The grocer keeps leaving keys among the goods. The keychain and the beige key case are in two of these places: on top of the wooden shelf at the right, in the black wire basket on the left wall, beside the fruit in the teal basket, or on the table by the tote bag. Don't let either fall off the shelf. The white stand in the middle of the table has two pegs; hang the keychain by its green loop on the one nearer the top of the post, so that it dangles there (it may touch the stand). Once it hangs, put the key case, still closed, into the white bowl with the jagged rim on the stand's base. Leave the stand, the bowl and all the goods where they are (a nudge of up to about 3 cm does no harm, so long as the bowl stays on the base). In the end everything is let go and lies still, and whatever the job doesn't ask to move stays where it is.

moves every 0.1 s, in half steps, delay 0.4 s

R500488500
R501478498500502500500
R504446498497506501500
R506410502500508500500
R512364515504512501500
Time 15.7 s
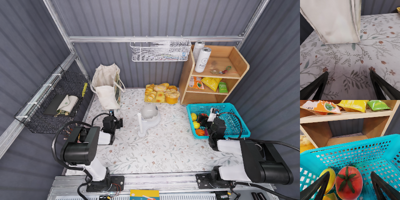C550 R600673363516531594598506481090 L430691365484552584599511512090

R515350520502514501500
R520360523494518501495
R525374524489518502495
R528378526488520504490
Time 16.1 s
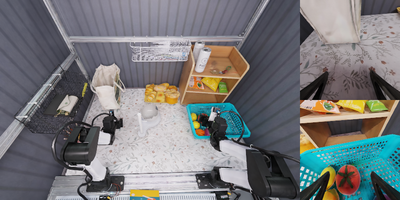C550 R600664363518533592598505479090 L430691365484552584599511512090

R532376528488520504490
R533382537488522504490
R534388539488522504490
R535392548489522502491
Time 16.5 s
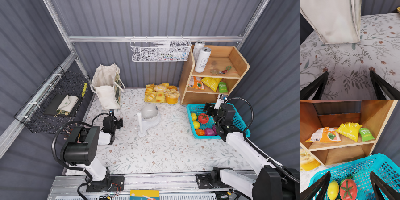C550 R603642368525535590596504471083 L430691365484552584599511512090

R538392552489524502495
R538398559492522502500
R540406563492524502500
R541432561493522503500
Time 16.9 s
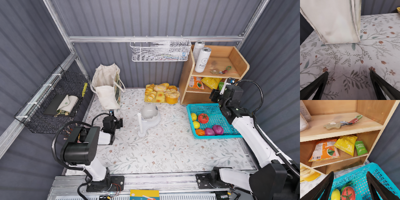C550 R607623377533540586593502463068 L430691365484552584599511512090

R543454555493520503500
R540474541493516503500
R528480519499512502500
R523478516502510501500
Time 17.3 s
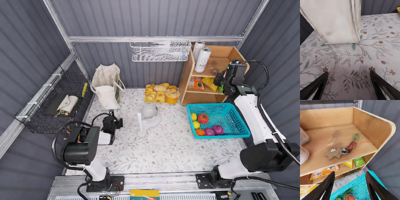C550 R612608391540544581589500455067 L430691365484552584599511512090

R520474516506510502500
R523468527509510501500
R522474524509510501500
R521478519507508500500
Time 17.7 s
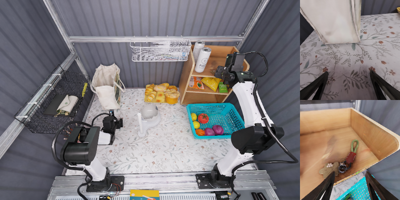C550 R615609397544549575587497451067 L430691365484552584599511512090

R519474515509508501500
R518470512509508501500
R517468514512508501500
R517472514510508499500
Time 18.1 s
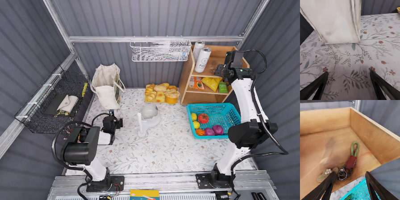C550 R617609401545550574586497449067 L430691365484552584599511512090

R518476509509506501500
R516474506509506501500
R513474502511506502500
R510470499512506501500
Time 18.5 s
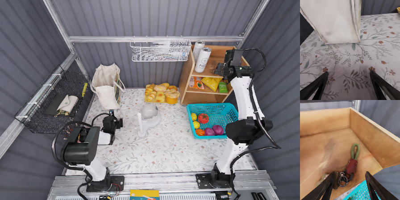C550 R618608404546550573586497449067 L430691365484552584599511512090

R509470501512506501500
R509470501512504501500
R509472501512504501500
R506484502507504500500
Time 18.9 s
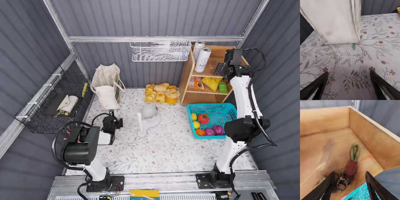C550 R619609404546551572585496448067 L430691365484552584599511512090

R505486503507502500500
R502488504506500499500
R501490503
R501492503
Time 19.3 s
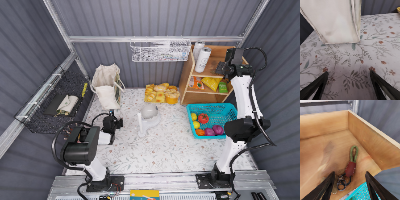C550 R620607404547549573584498446067 L430691365484552584599511512090

R500496500
hold
hold
hold
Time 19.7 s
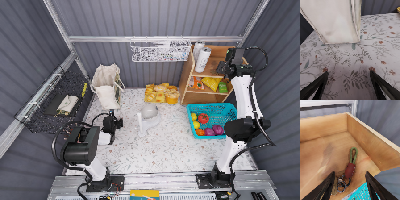C550 R620605405548548574584499446067 L430691365484552584599511512090

hold
hold
R501506503
R500512507497500501500
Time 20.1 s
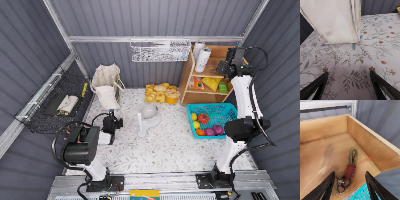C550 R620605405548547574584500446067 L430691365484552584599511512090

R504522519496502502500
R504530527495502504500
R505534528492502504500
R505544521489502505495
R504542515488502507495
R502538511489502505500
R502530508491502506500
R499536504489500505500
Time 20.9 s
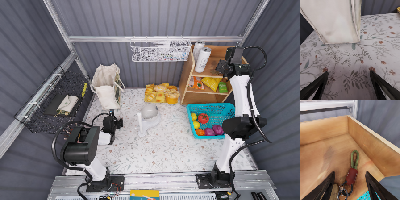C550 R621607409548547574584500445065 L430691365484552584599511512090

R501538506491500506500
R501538506491500506500
R500538507491500506500
R497532508494500506500
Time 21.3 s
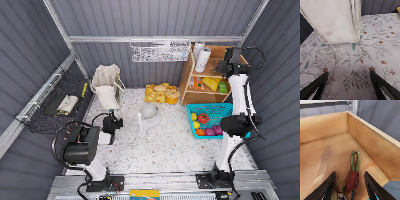C550 R622608410549548573583499445063 L430691365484552584599511512090

R496532509494498506500
R496530509494498506500
R494530508494498506500
R494530508494498506500
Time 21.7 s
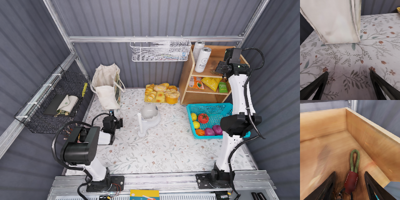C550 R623610410549550572583499444063 L430691365484552584599511512090

R494528508494500506500
R494528508494500506500
R496526507494500506500
R496516499
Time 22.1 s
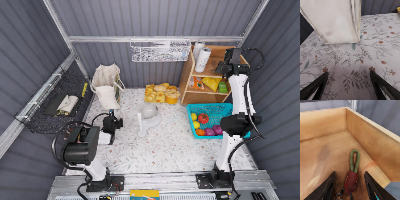C550 R623610410549550572583499444063 L430691365484552584599511512090

R495512497
R498510496
R498510496
R498510499
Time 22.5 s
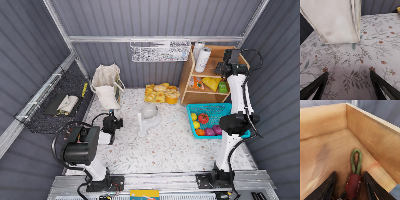C550 R623612412548551571583500444063 L430691365484552584599511512090

R498510499
R498510499
R498510499
R500510500
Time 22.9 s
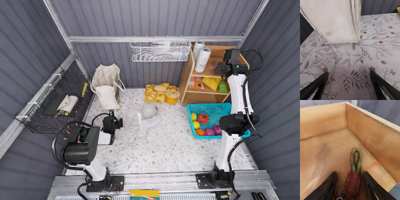C550 R623612411548552571583501444063 L430691365484552584599511512090

R498510499
R498510499
R500510500
R500510500
R499508497
R498508499
R499510497496498499495
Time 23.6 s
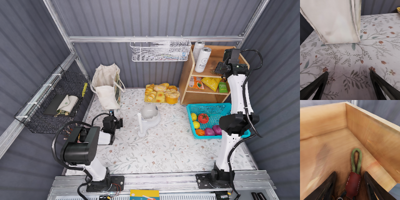C550 R623612412548551571583501443063 L430691365484552584599511512090

R499510497496498499495
R499512497496498499490
R499512497496500499490
R498512496496500499490
R499514494496500499490
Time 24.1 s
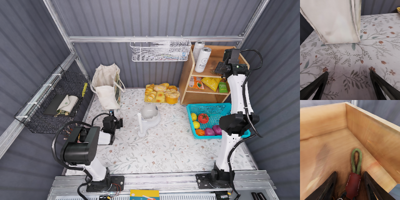C550 R623612412548551571583501444059 L430691365484552584599511512090

R501512496494500501490
R501512496493500500490
R499512494493500500490
R499510497496500499490
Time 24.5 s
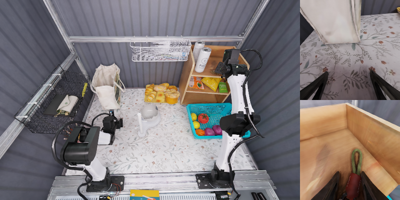C550 R623612412548550572583501444044 L430691365484552584599511512090

R502508497496500499490
R503504495497500498490
R504492493501502496490
R504482493502502494495
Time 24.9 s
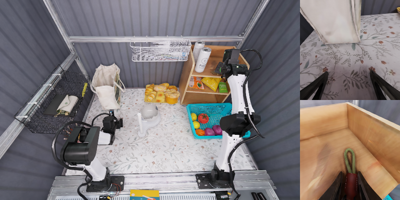C550 R622612412547551572583501445030 L430691365484552584599511512090

R506466492507500490495
R506452492511500488495
R506446492513500487505
R506440492517500490500
